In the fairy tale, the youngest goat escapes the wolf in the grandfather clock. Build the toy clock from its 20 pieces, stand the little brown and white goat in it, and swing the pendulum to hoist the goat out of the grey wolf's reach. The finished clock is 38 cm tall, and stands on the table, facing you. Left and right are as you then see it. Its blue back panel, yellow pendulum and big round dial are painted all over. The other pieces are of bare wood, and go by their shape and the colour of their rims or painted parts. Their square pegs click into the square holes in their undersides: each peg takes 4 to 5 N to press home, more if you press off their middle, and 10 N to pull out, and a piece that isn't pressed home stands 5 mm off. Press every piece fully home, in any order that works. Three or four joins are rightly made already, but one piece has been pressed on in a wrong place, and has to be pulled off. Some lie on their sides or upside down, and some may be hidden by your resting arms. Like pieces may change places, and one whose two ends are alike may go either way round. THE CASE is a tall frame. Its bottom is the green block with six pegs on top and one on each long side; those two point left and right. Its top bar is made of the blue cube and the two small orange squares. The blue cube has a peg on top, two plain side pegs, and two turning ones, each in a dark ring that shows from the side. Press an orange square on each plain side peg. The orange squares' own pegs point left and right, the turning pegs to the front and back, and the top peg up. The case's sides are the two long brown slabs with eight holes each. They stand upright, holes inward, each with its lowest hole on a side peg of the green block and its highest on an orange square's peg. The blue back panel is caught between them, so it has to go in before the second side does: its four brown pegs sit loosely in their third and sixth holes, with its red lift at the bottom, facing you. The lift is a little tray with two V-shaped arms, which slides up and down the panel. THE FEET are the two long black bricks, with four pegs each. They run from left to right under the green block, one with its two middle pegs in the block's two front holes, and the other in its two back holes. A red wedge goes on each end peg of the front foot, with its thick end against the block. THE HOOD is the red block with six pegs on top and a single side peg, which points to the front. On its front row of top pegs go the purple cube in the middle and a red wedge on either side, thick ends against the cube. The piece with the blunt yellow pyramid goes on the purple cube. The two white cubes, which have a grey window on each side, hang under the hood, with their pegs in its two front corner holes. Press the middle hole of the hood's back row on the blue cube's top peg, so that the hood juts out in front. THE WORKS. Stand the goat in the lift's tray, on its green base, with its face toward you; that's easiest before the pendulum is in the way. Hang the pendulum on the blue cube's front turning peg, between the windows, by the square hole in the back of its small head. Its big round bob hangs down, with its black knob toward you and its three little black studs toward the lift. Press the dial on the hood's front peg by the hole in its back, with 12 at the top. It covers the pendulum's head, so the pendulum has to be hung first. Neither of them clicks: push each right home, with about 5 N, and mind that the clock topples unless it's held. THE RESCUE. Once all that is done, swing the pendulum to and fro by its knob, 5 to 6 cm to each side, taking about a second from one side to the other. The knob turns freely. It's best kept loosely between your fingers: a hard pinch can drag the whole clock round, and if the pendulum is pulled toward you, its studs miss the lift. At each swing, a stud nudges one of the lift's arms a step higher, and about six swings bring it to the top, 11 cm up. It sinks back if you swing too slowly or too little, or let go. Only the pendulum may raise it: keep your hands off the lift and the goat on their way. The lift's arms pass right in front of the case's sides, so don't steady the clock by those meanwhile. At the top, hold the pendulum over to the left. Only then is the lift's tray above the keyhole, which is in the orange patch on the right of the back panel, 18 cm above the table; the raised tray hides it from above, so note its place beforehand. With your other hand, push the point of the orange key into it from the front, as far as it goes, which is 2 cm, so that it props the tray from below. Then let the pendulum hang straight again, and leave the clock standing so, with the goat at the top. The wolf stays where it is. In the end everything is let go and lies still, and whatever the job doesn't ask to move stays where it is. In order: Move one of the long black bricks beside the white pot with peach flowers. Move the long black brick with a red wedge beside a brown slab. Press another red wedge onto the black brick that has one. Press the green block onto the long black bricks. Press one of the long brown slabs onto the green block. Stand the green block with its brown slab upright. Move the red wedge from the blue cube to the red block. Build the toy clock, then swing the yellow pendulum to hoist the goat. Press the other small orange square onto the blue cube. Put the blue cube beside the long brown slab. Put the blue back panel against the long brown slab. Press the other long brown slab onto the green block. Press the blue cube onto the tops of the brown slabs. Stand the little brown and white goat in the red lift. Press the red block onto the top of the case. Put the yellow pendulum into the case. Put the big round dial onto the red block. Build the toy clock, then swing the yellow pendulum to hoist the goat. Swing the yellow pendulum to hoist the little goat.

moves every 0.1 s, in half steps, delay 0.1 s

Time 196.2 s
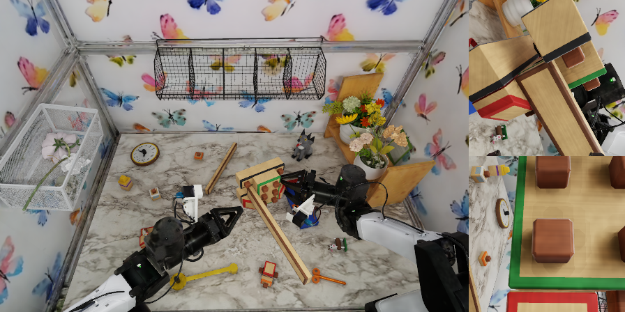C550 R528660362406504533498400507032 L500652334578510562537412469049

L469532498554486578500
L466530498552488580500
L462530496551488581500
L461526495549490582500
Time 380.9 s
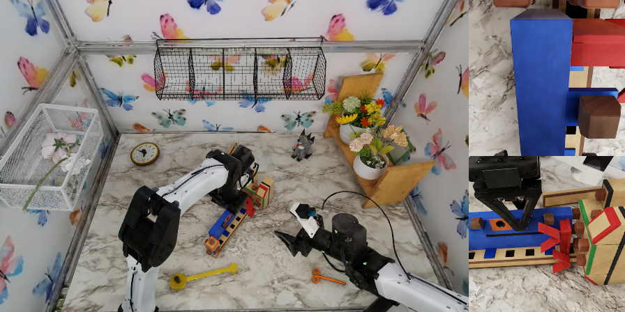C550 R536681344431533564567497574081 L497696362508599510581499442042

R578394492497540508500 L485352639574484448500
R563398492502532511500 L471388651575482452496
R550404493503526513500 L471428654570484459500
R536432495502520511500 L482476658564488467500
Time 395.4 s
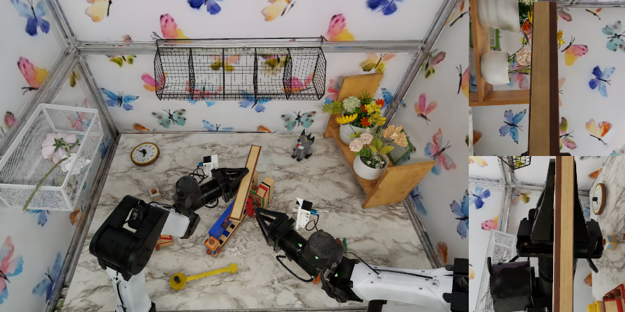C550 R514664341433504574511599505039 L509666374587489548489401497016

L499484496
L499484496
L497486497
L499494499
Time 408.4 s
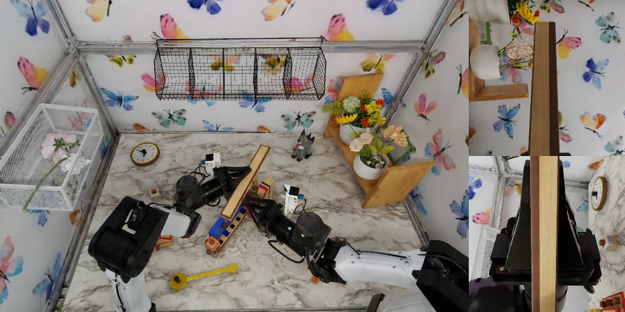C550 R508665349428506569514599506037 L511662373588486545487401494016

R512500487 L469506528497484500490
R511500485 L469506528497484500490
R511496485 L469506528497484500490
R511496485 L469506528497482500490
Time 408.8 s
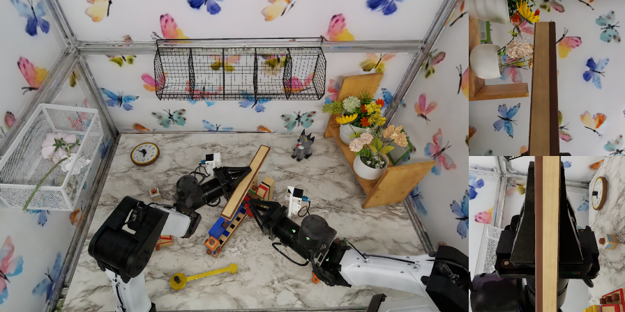C550 R511665348428505569513599506037 L511662373588486545487401494016

R506498489 L467506529497482500490
R502500493 L467506529497482500490
R497500497 L469506528497484500490
R497500497 L469506528497484500490
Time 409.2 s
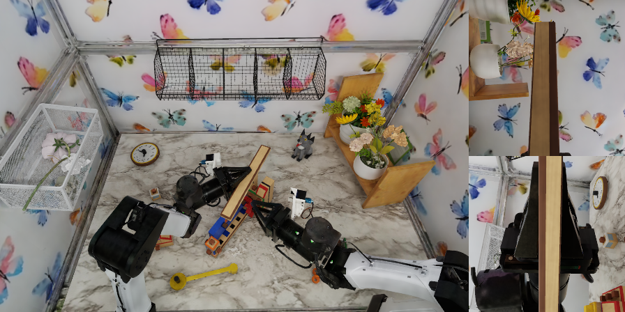C550 R512664346428505569513599506037 L511662373588486545487401494016

R497498497 L469506528497484500490
R497498497 L469506528497482500490
R496498496 L468506531497482500490
R497498497 L473506524497484500490
R497498497 L473506524497486500490
R497498497 L473506524497486500490
R497498497 L473506524497486500490
R497498497 L475506523497486500490
L473506524497486500490
L476506521497486500490
L478506520497488500490
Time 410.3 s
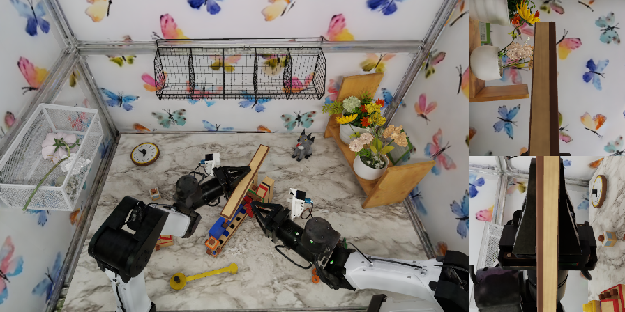C550 R512665346427506569514599506037 L510662373588486546487401494016

L479506519497488500490
L479506519497488500490
L479506519497488500490
L479506519497488500490
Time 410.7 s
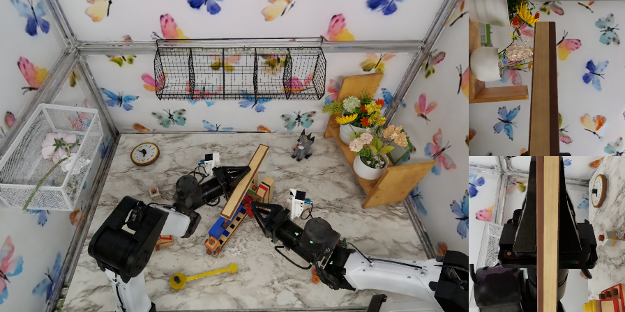C550 R512665346428506569514599506037 L510662373588486546487401494016

L479506519497488500490
L481506517497488500490
L482506516499490501490
L488506511499494501490
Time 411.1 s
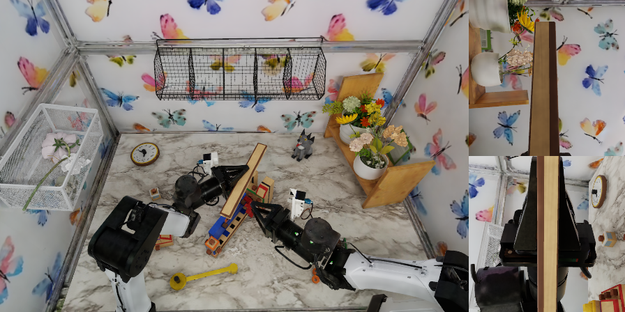C550 R512665346428506569514599506037 L509662375586486549487401494016

L491504505
L493504504
L494504505
L494504505
L493504504
L493504504
L493504504
L494504505
L494504505
L496504504
L497504503
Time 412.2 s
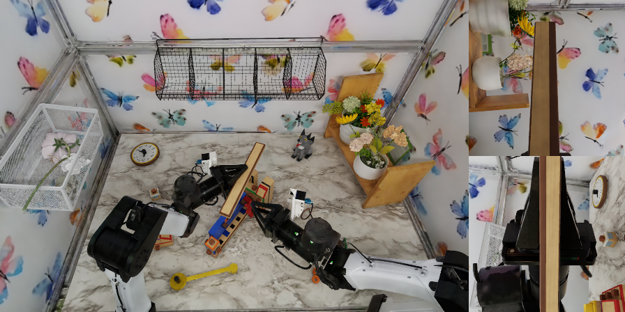C550 R512664346428505569513599506037 L508662375586486550487401493016

L497504503
L497504503
L497504503
L496504501
L496502501
L499500501
hold
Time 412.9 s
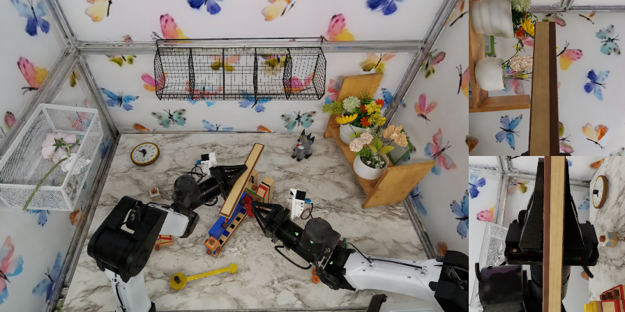C550 R512664346428505569513599507037 L508663375585487551488401494016

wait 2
R514502485500502500500
R527502470499504501500
R527502470
R522502480497508500500
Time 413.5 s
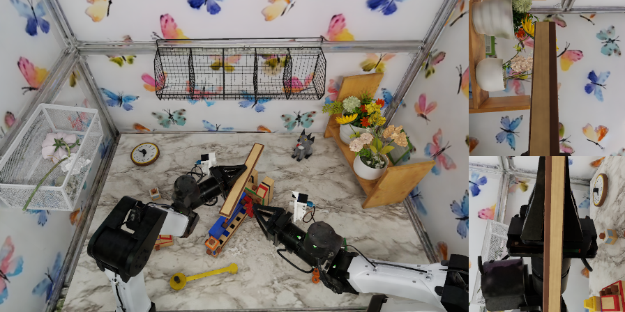C550 R513664343428504569512599507037 L508663376585487551488401495016

R516514488495510497500
R504518502493508495500
R496514514493506495500
R490506522495506497500
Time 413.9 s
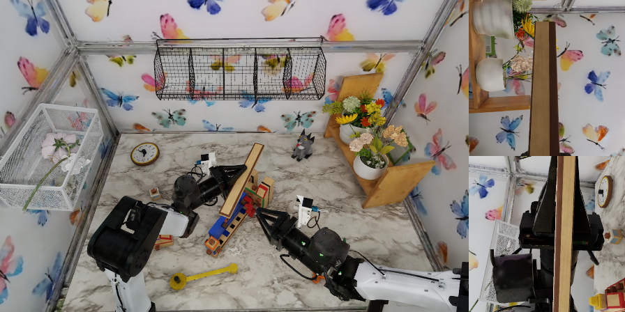C550 R515663340429502570511599508037 L508663376585487551488401495016

R489500521495504497500
R491492516
R495492512
R500502508
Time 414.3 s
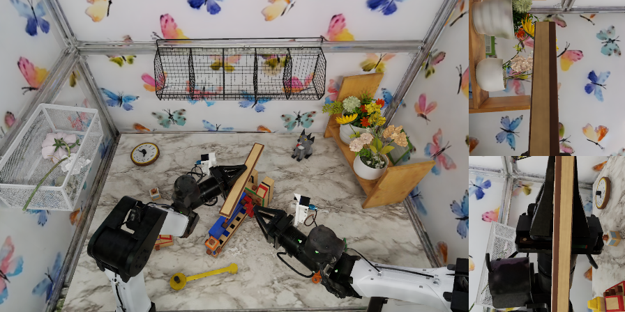C550 R513662342429503571512599507037 L508663376585487551488401495016

R504512507
R508518506
R511522503
R511522503
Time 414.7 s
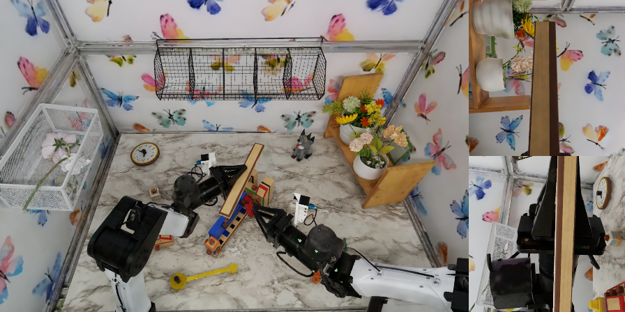C550 R513663342429504571512599507037 L508663376585487551488401495016

R508516503
R505508506
R505506506
R505506506
R505508506
R505508506
R505506506
R505508506
R505508506
R505508506
R505508506
R505508506
R505508506
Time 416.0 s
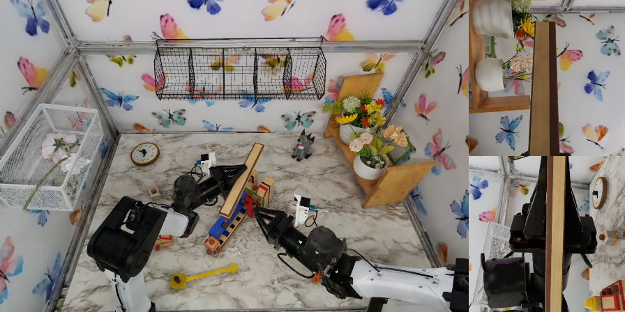C550 R514664342430504571513599507037 L508663375585487551488401494016

R503508503
R501506501
R500504500
hold
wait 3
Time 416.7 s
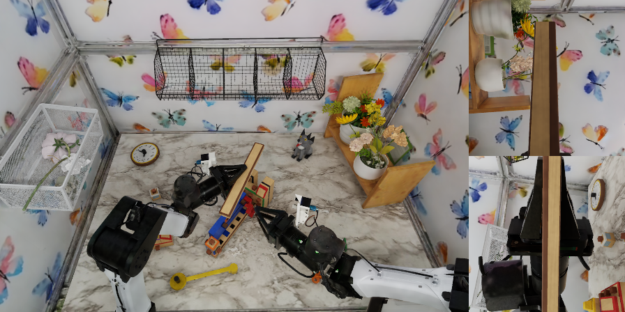C550 R514665342430505571513599506037 L508663376585487551488401494016

hold
hold
R491502505500504500500
R484502509501508501500
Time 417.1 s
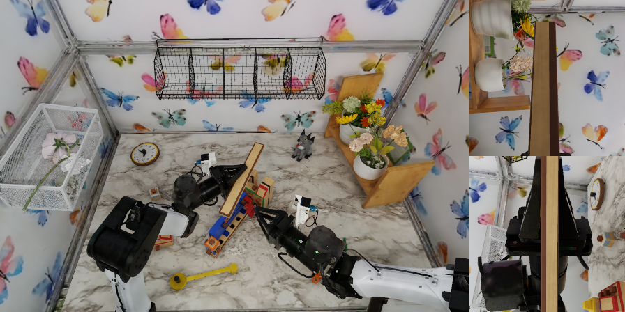C550 R514665342430505571513599505037 L508663376585487551488401494016

R473500518503514503500
R465488523505518506500
R460470527508522512500
R460462530509524513500
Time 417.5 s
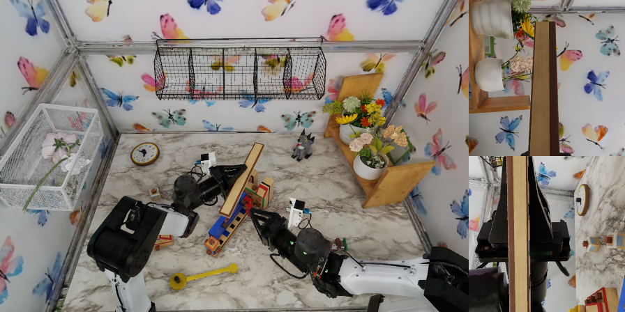C550 R510671344435509575517599502037 L508663376585487551488401494016

R464462532509524513500
R467468535508522512500
R467472538508516509500
R466474541507510507500
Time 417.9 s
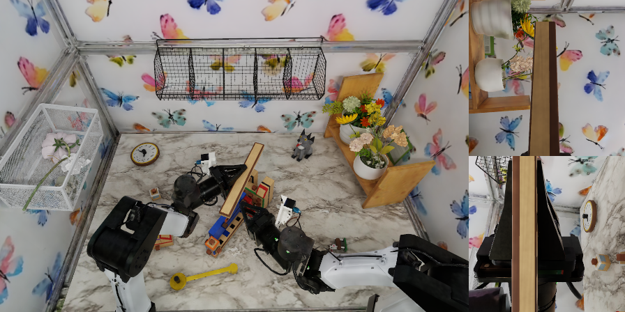C550 R504669349442506581514599503037 L508663376585487551488401494016

R470476535505506506500
R468476531505502506500 L505500493
R472478525504498504500 L515502484500508500490
R472480522505496503500 L521502476501512501490
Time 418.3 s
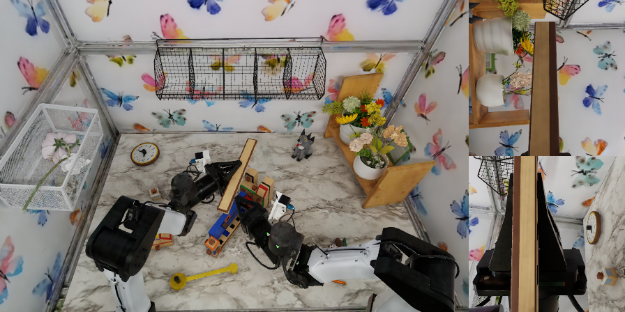C550 R502669354446504584513599504037 L503663380581486557488401494016

R475482514504496502500 L527502470501516501490
R475482511504494502500 L532504466501518501490
R478478509503494500500 L533502465501520501490
R480472507503494500500 L535502464501520501490
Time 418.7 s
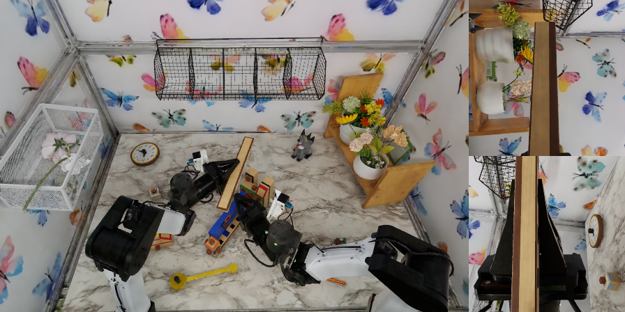C550 R501669355447503585512599504037 L502663381579486560488401494016

R480474507503494500500 L535502464503520503490
R478474506503494500500 L535504464501520501490
R478474506503494500500 L533504462501520501490
R478474506503494500500 L533504462503520503490
R478474506503494500500 L535504461503520503490
R478474506503494500500 L535504461503522503490
R480474504503494500500 L535504461503522503490
R480474504503494500500 L535504461503522503490
R480474504504494502500 L535504461503522503490
R480474504504494502500 L535504461503522503490
R480474504504494502500 L535504461503522503490
R480474504504494502500 L535504461503522503490
R480474504503494500500 L535504461503522503490
R480474504504494502500 L518502481501510501490
R480474504504494502500 L503502497500502500490
R480474504503494500500 L501502499500500500490
R468464509503486500500
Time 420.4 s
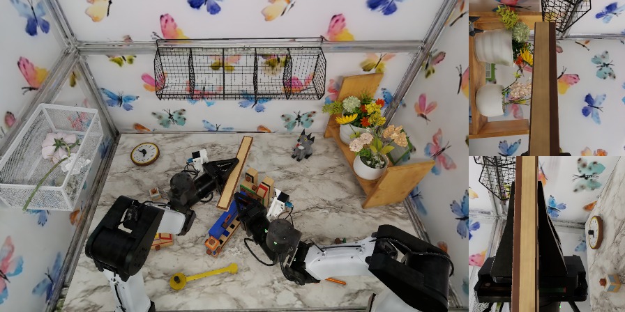C550 R501669356448503585512599504037 L502662381578486561487401494016

R458456513504480499500 L504504496
R457454512506478500500 L507504493
R456460507504476499500 L515506487499508501490
R456468502503474497500 L520508480500512503490
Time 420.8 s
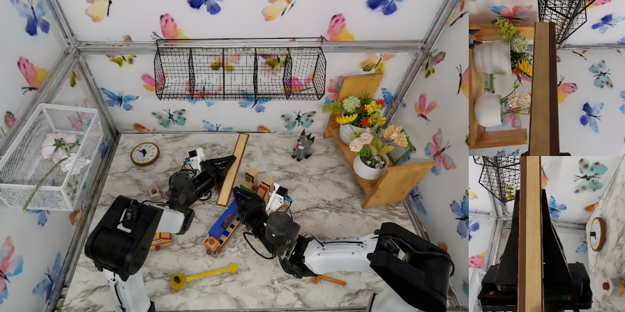C550 R500666359446503584512599504037 L500662383576485563487401493016

R466484504500476492500 L511508488499506501490
R473496508499478490500 L497508497
R477496504500482492500 L497506500
R480494499502486493500 L497506500
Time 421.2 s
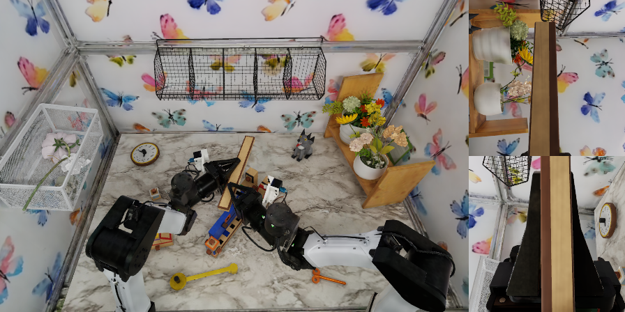C550 R496663361438503579512599505037 L503662381579486560487401493016

R485500495502492493500 L497506500
R490504495500496494500 L497506500
R495508494500498494500 L497508500
R499512493500498494500 L497506500
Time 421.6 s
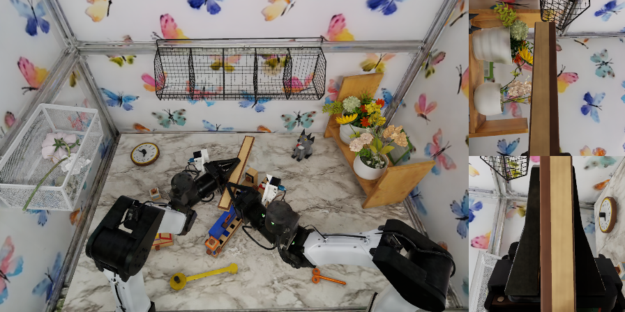C550 R496664361436504577512599505037 L503662381579486560487401493016

R503514495499500493500 L497506500
R502512496500500494500 L497506500
R499506496 L497506500
R497502497 L497508500
L497506500
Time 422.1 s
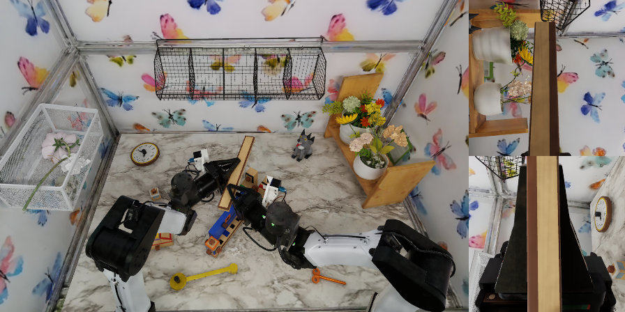C550 R496665360436505577513599504037 L503662381579486560487401493016

L497506500
L497506500
L497506500
L497506500
L497506500
L497506500
L499506499
L499506499
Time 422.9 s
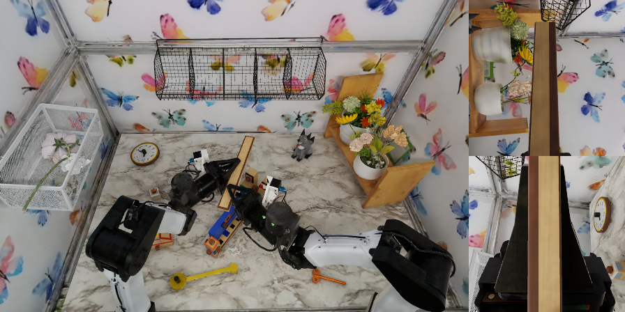C550 R496665360436505577514599505037 L503662381579486560487401494016

hold
hold
hold
R500500500500500500463
R500500500500500500463
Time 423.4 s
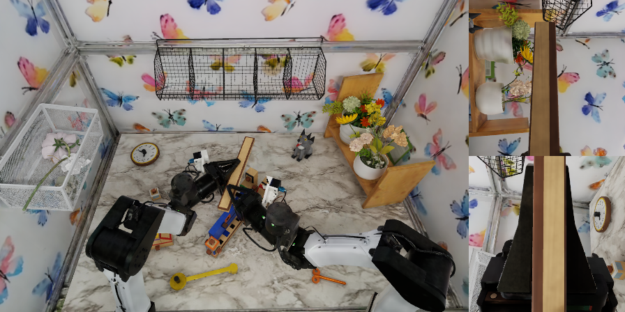C550 R496665360436505577515599505027 L503663381579486560487401494016

R500500500499500499484
R500502500499500499486
R500502500499500499486
R500502500499500499486
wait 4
L500500500500500500514
L500500500500500500509
L500500500501500501507
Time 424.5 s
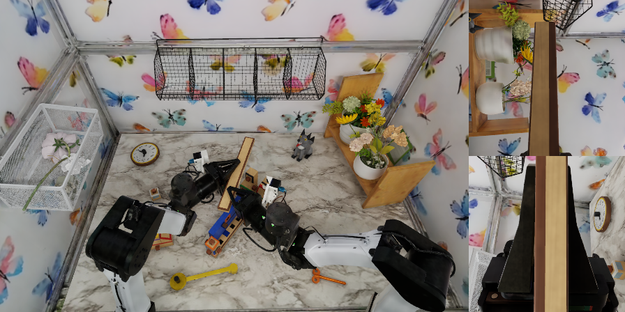C550 R496666360436506577515599505016 L503663381579486560487401494021

R501492501
R501492501
R501492501
R501492501
R501492501
R501492501
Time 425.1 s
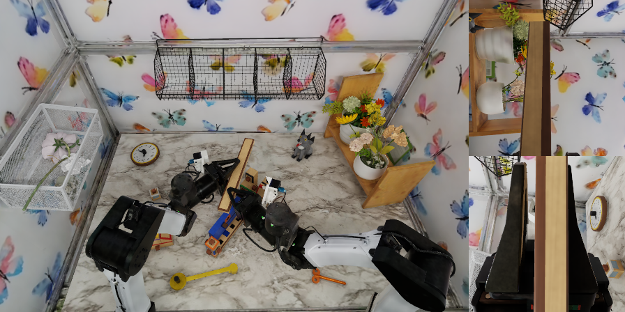C550 R496666360436507577516599504016 L503663381579486560487401494024

R501492501 L484500482
R500492500 L467502463
R500492500 L455504449
R500486500502500506490 L445498450
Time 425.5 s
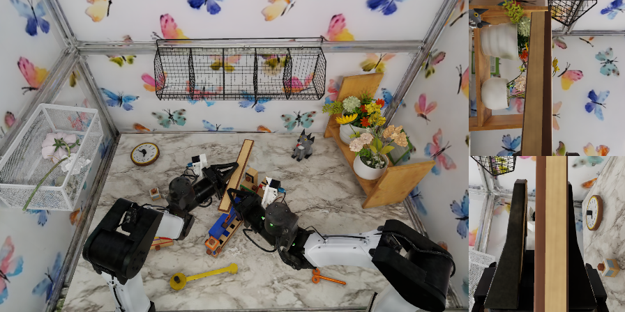C550 R496667360436509577518598503016 L501665377579488560489401496024

R501484501504500507490 L457496488508496509500
R501484501502502506490 L469494519510492520500
R501484501504502507490 L469494549516486536500
R501484501504502507490 L463500567518482551500
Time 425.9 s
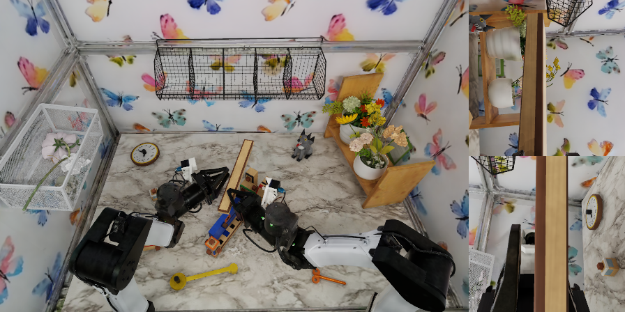C550 R496668360436509576518598503016 L494664375578490561494401491024

R501482501504500507490 L454504568519480561500
R501482501504500507490 L450514561517482568500
R504476499512502495490 L448512547520486571500
R506468495518502484490 L444506539521488572500
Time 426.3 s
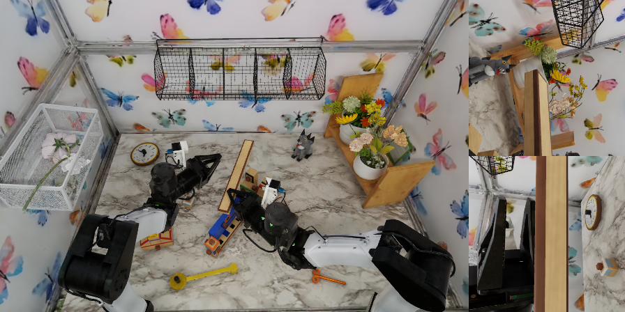C550 R496668360436509577518598503016 L487660384573500568522405478024

R509456495530504465490 L442496528524492572500
R509442492540504454490 L439486519527494572500
R508436491547502447490 L439480509527498572500
R508438491549502443490 L438478502525500574500
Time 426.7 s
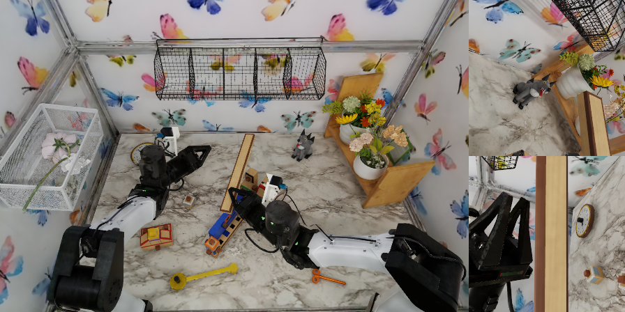C550 R497664359439511578534593514016 L478655389567513574553422466024

R509448492547502447490 L438462494531502574500
R507452493542502454490 L438450488537502574500
R505458493535500467490 L449446484537504566500
R502458496530500476490 L456446483535504560500
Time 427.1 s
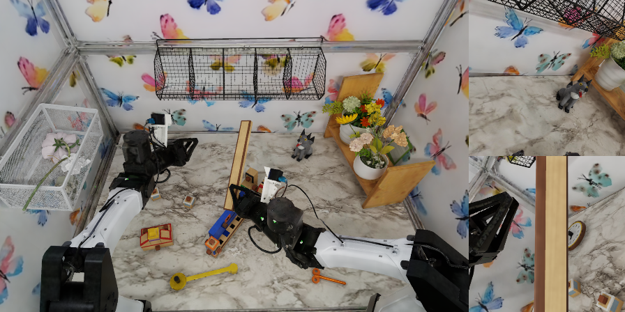C550 R499658358441511580556577531016 L468646390560520577575453453024

R499462496521500487490 L468456488527502545500
R497466497514500495490 L474466491522502537500
R499484499511500501490 L482482495513500523500
R501500501510500505490 L487490498506500513500
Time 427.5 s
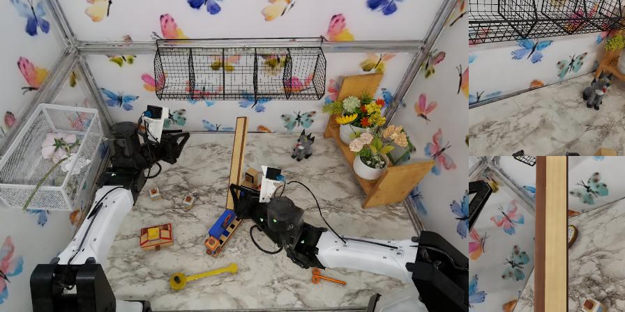C550 R499656357441511580563568537016 L464638388557520580582480446024

R501498501508500506490 L492494500
R501500501507500507490 L492494500
R500498503505500506490 L515510490479500500530
R499498501505500506490 L537526478456502499530
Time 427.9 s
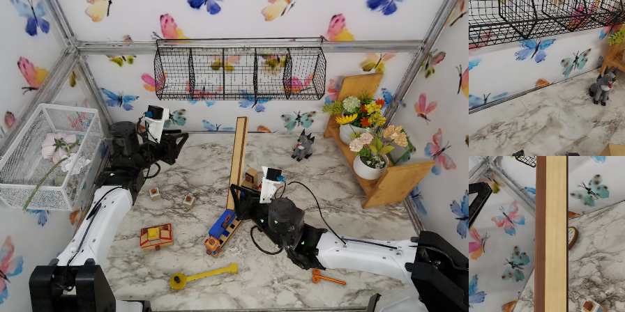C550 R499656357441510580563568538016 L463638388557521579582484445031

R499500501504500504490 L561532448431504500516
R499500501504500504490 L581544423412504503500
L573554390399502510500
L557566366391500516500
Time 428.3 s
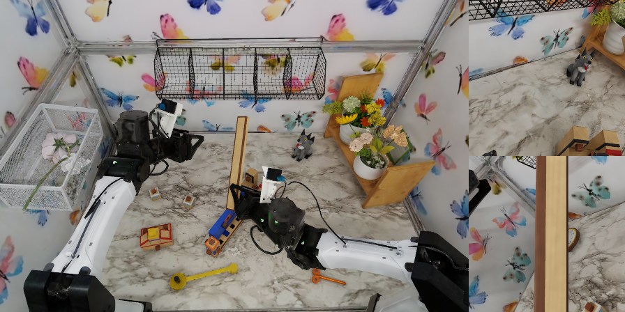C550 R499656357441509580562568538016 L474635381561538570579474445053

L544538375413500516500
L540504392437500513500
L545490430460500509500
L549486465474500504500
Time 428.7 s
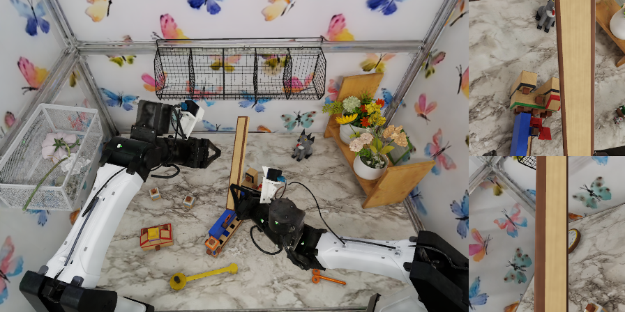C550 R499656357441508580562568538016 L485632365562560551578462450053

L538526485474496504500
L526562496471494504500
L509564498476492506500
L503552500480494504500
